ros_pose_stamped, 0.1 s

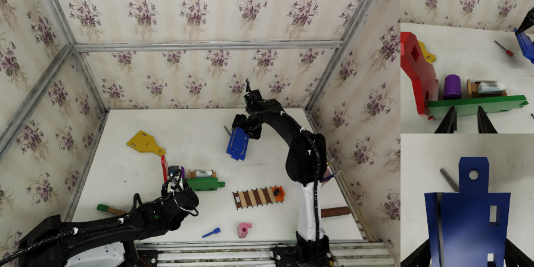R 500 -148 103, 30 22 -93, -31 -90 -32, 84. L 232 119 147, 91 -11 -41, -6 -99 12, 27. Camera -149 59 875, 64 -2 -77, -2 -100 0
right_pose: {position: {x: 0.5000, y: -0.1484, z: 0.1027}, orientation: {x: -0.965, y: 0.180, z: -0.131, w: 0.139}}
right_gripper: {position: 0.0838}
left_pose: {position: {x: 0.2319, y: 0.1190, z: 0.1467}, orientation: {x: 0.840, y: 0.008, z: 0.538, w: 0.069}}
left_gripper: {position: 0.0271}

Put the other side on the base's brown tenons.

right_pose: {position: {x: 0.4967, y: -0.1048, z: 0.1049}, orientation: {x: -0.943, y: 0.227, z: -0.137, w: 0.201}}
right_gripper: {position: 0.0708}
left_pose: {position: {x: 0.2410, y: 0.1101, z: 0.1829}, orientation: {x: 0.862, y: -0.015, z: 0.494, w: 0.112}}
left_gripper: {position: 0.0266}
